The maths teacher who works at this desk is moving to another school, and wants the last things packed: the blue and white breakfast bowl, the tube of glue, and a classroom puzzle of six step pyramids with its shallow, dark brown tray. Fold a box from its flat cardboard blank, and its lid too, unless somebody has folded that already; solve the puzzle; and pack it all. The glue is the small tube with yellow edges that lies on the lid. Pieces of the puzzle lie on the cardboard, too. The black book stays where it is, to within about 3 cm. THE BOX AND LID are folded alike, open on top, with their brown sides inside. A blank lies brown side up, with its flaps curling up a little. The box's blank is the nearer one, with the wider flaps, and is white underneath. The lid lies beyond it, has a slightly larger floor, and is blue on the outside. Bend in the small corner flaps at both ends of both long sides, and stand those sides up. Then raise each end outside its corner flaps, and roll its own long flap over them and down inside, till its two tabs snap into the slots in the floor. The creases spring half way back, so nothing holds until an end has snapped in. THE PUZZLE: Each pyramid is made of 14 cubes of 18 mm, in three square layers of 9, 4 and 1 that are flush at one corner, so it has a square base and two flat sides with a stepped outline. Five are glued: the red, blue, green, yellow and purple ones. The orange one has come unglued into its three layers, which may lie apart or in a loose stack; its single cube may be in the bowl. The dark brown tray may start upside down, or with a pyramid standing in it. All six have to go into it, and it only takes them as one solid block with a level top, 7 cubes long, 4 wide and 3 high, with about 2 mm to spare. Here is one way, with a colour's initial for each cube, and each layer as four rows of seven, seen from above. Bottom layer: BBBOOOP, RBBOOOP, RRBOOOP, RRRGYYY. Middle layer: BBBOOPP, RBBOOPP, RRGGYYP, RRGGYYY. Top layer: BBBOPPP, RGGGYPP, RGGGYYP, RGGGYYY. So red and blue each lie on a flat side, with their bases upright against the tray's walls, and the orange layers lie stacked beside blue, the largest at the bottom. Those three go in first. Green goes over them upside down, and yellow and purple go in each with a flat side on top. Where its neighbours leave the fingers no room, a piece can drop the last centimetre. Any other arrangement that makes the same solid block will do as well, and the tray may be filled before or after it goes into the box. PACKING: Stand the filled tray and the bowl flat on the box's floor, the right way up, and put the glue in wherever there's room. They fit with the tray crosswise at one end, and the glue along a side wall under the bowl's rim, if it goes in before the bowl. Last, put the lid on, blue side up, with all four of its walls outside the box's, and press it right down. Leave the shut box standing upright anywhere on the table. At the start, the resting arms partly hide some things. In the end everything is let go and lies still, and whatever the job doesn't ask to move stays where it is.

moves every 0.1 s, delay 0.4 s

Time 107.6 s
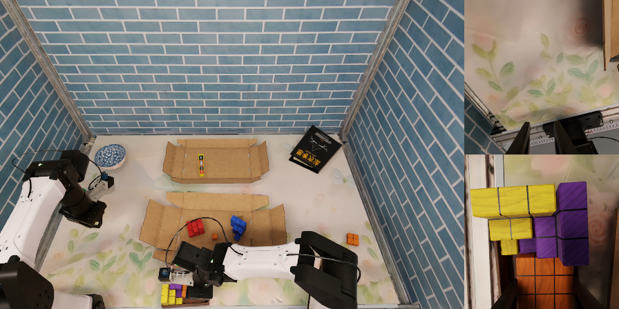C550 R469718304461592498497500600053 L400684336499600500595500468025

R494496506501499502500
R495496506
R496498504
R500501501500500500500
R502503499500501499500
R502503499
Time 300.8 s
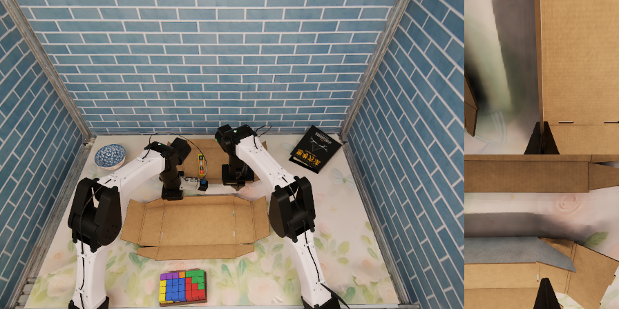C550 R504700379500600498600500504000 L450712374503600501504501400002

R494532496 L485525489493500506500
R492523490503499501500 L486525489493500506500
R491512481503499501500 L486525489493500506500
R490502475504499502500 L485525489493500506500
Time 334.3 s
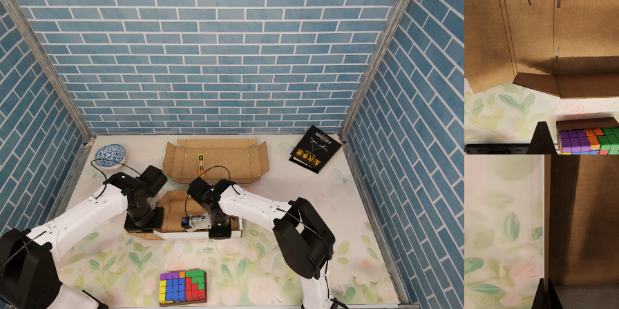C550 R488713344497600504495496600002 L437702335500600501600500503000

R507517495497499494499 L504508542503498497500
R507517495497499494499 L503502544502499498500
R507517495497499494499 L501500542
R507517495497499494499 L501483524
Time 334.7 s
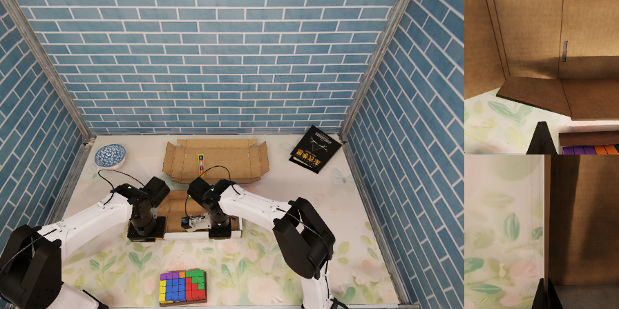C550 R488713344497600504495496600002 L436712337500600499600500505000

R507517495497499494499 L501465509500500499500
R507517495497499494499 L487459505500500493500
R507517495497499494499 L472462506500500487500
R507517495497499494499 L451475511498501479500
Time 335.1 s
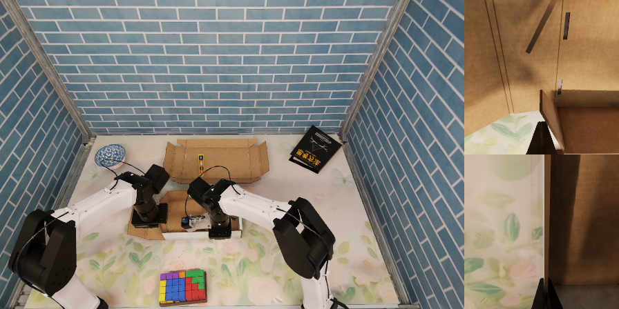C550 R488713344497600504495496600002 L436710349501600502600499507000

R507517495497499494499 L443486518497503472500
R507517495497499494499 L450498520499506468500
R507517495497499494499 L462506519501509466500
R507517495497499494499 L486531511501510468500
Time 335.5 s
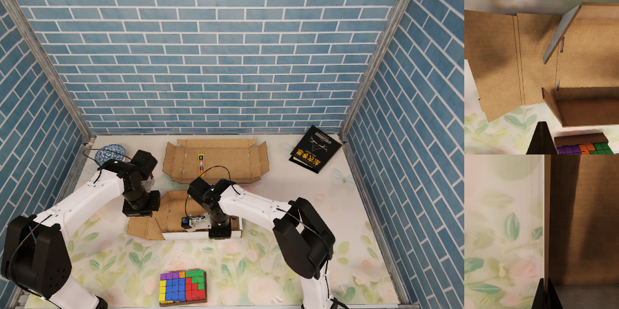C550 R488713344497600504495496600002 L427697353510599506599490510000

R507517495497499494499 L503549506502510470500
R507517495497499494499 L512560503504508472500
R507517495497499494499 L512563505505505473500
R507517495497499494499 L517546510506502479500
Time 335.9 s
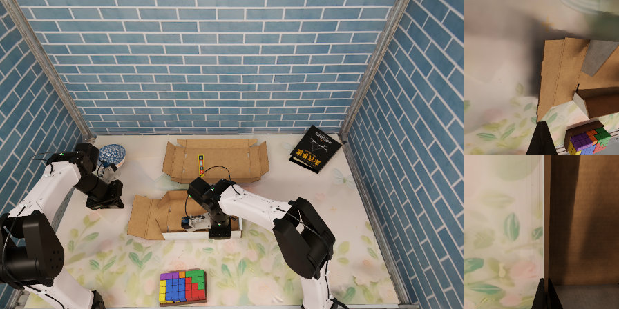C550 R488713344497600504495496600002 L407698358536593505592464513000

R507517495497499494499 L524529512506501484500
R507517495497499494499 L530507513507501489507
R507517495497499494499 L532495512506500492507
R507517495497499494499 L524494507503498494506
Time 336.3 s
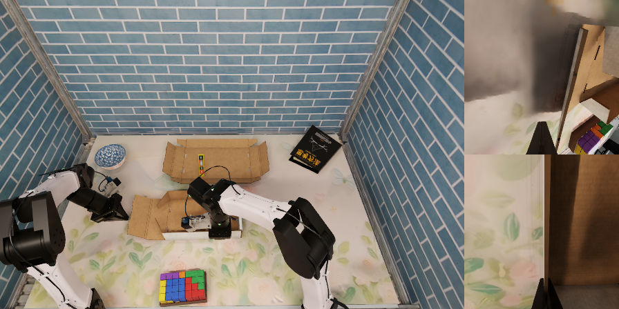C550 R488713344497600504495496600002 L410718355557582500582444509000

R507517495497499494499 L514494505502497494500
R507517495497499494499 L508496503501497494500
R507517495497499494499 L506499502500497495500
R507517495497499494499 L506499501500497495500
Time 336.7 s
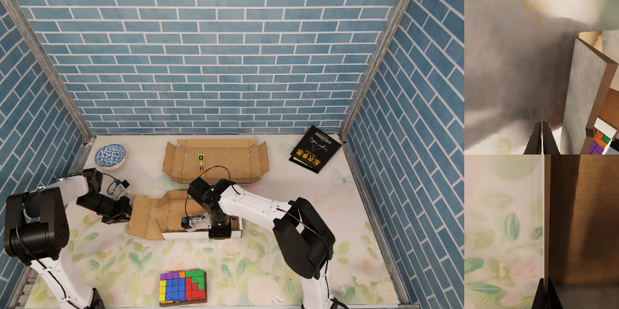C550 R488713344497600504495496600002 L417719358560580503580440502003

R507517495497499494499 L506499501499497495500
R507517495497499494499 L506499501500498495500
R507517495497499494499 L506499501500498495500
R507517495497499494499 L505498501500498495500
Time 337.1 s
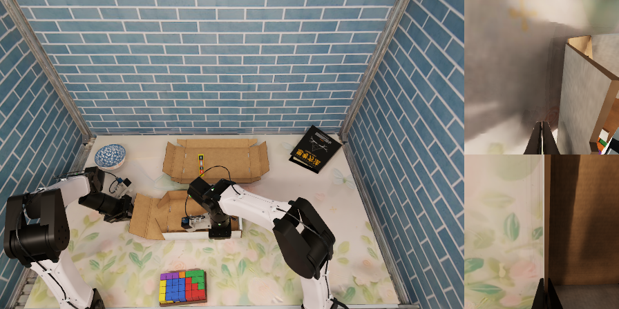C550 R488713344497600504495496600002 L418718359560580505580439502003

R507517495497499494499 L505499501500498495500
R507517495497499494499 L505498501500498495500
R507517495497499494499 L506499501500498495500
R507517495497499494499 L505498501500498495500
R507517495497499494499 L506499501500498495500
R507517495497499494499 L506499501500498495500
R507517495497499494499 L505499501500498495500
R507517495497499494499 L505498500499498495500
R507517495497499494499 L506499500499498495500
R507517495497499494499 L505499500499498495500
R507517495497499494499 L505499500499498495500
R507517495497499494499 L505499500499498495500
R507517495497499494499 L506499500499498495500
R507517495497499494499 L506499500499498495500
R507517495497499494499 L505499500499498496500
R507517495497499494499 L504500500499499496500
R507517495497499494499 L512496500499499497508
R507517495497499494499 L519492500499499498508
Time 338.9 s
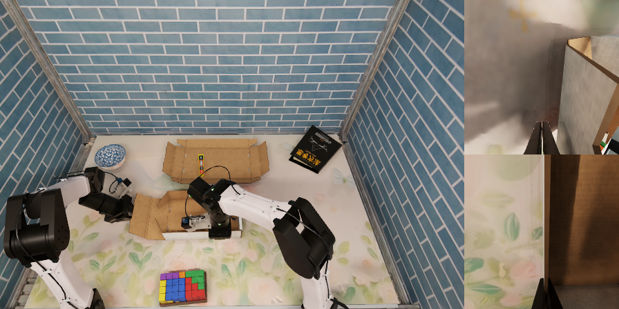C550 R488713344497600504495496600002 L418718359561579505579439502003

R507517495497499494499 L525490500499499500513
R507517495497499494499 L527491501500498502508
R507517495497499494499 L528494501499498498514
R507517495497498494499 L529496501499497494510
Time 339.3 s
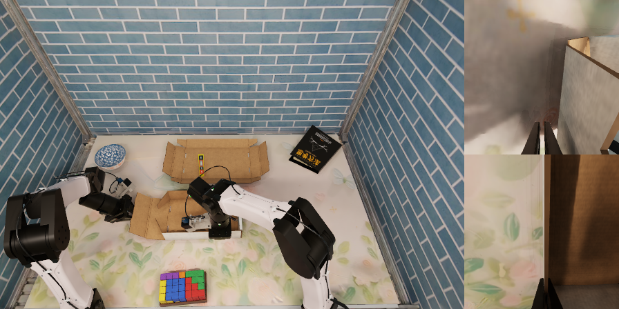C550 R488713344497600504495496600002 L420718359561579504579438503010

R507517495497499494499 L527497501498497490508
R507517495497498494499 L527495501499498486500
R507517495497499494499 L526492503500499481500
R507517495497499494499 L525491502500499479500
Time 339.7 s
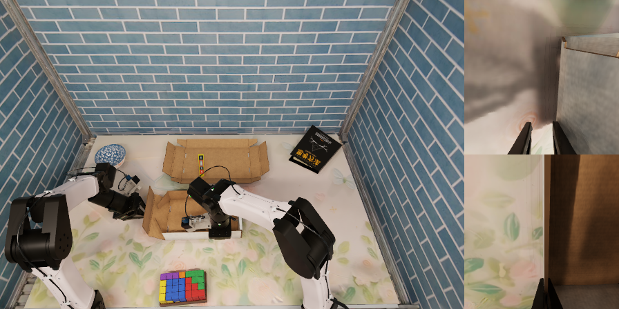C550 R488713344497600504495496600002 L428715359560580505580440502027

R507517495497498494499 L523488502500499477500
R507517495497499494499 L521485501499500476500
R507517495497498494499 L520481503500500482500
R507517495497499494499 L520478505500500489500
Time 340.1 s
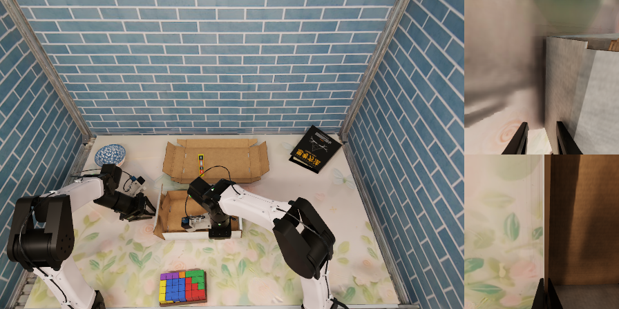C550 R488713344497600504495496600002 L433714359568574505574432503030

R507517495497499494499 L519480508502499501511
R507517495497499494499 L519480512503499510511
R506517495497498494499 L518485509502499518511
R506517495497498494499 L512495505499498524506
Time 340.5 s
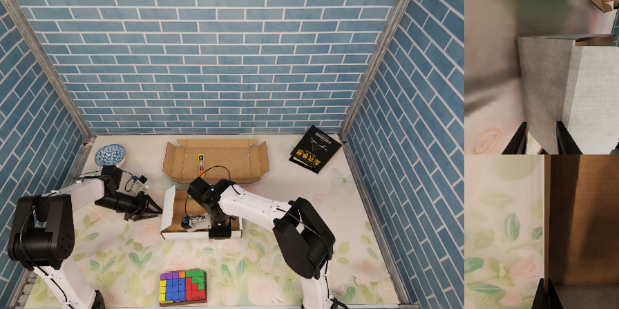C550 R488713344497600504495496600002 L437710359577564505564423503030

R506517495497498494499 L504505502496495528506
R506517495497498494499 L500510501496494530500
R506517495497498494499 L497514502496494532500
R506517495497498494499 L497518502496495534500
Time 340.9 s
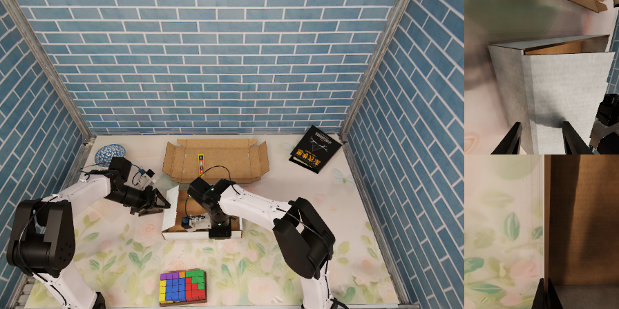C550 R488713344497600504495496600002 L444704361568573506573432499045

R506517495497498494499 L495520502496495533500
R506517495497498494499 L494523502496495531500
R506517495497498494499 L492524501496495526495
R506517495497498494499 L491523502497496523495
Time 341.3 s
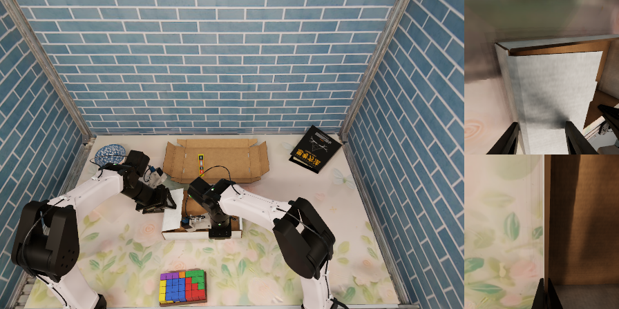C550 R488713344497600504495496600002 L446706361547588505588453501048

R506517495497498494499 L491520502498496518485
R506517495497498494499 L492517502498496515488
R506517495497498494499 L493515503498497512484
R506517495497498494499 L496515502498497510489
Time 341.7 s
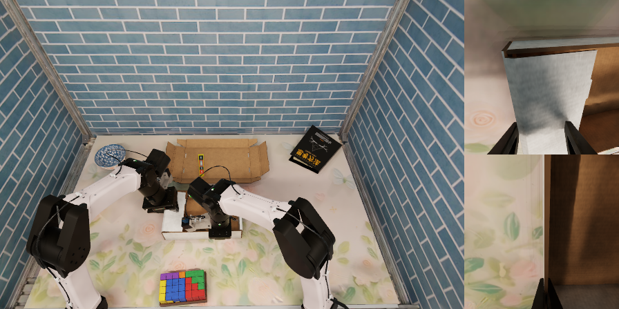C550 R488713344497600504495496600002 L446710361518598503598481503044

R506517495497498494499 L497514503499498508484
R506517495497498494499 L500514503499498506487
R506517495497498494499 L501513503499498504488
R506517495497498494499 L504513503499499503490
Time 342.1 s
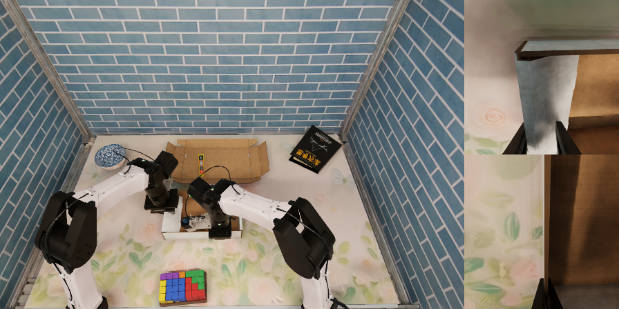C550 R488713344497600504495496600002 L444712361506600502600494505024

R506517495497498494499 L504513503499498502491
R506517495497498494499 L505513503499498502493
R506517495497498494499 L506513503498497501493
R506517495497498494499 L506513503498497500495
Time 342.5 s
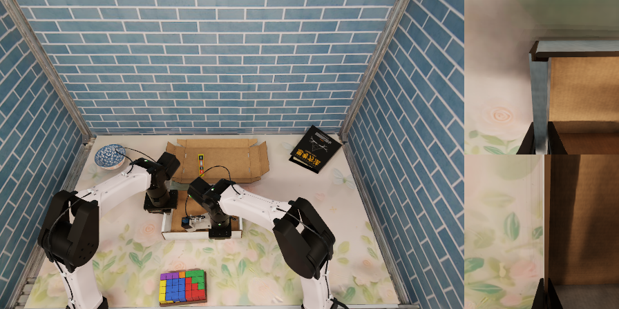C550 R488713344497600504495496600002 L442712361500600503600500505009

R506517495497498494499 L506513503499497500492
R506517495497498494499 L506513503499497500492
R508518493496499494499 L504515501498497500492
R511518491495500494499 L502518498497497500492
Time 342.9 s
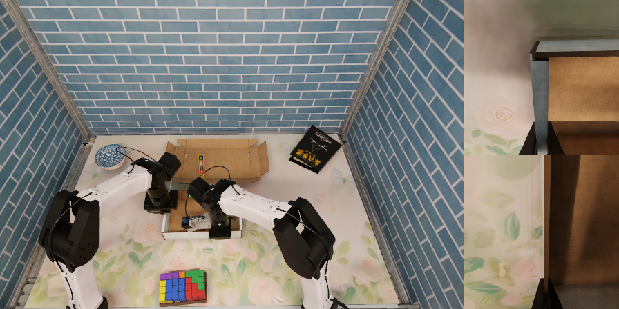C550 R488713344497600504495496600002 L442712360499600503600501504008

R511518491495500494499 L502517498497497500492
R511518491495500494499 L502517498497497500492
R511518491495500494499 L502517498496497500492
R511518491495500494499 L502517498496497500492
R511518491495500494499 L502517498497497500492
R511518490495500494499 L502517498497497500492
R511518491495500494499 L502517498497497500492
R511518490495500494499 L502517498497497500492
R511518490495499494499 L506503501500498500492
R511518491495500494499 L509489504504498500492
R511518491495500494499 L509490504504498500514
R511518491495500494499 L508490504504498500514
R511518491495500494499 L508491505504498499512
R511518491495500494499 L504493505503498499500
R511518491495500494499 L503494505503498499500
R511518491495500494499 L503494505503499499500
R511518491495500494499 L503494505503499499514
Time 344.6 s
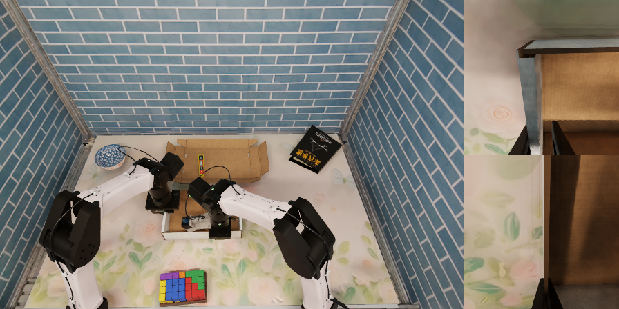C550 R488713344497600504495496600002 L443712360498600504600502504021

R511518491495500494499 L504494505502499499514
R511518491495500494499 L504495505502499499508
R511518491495500494499 L503495505
R511518491495499494499 L502497504
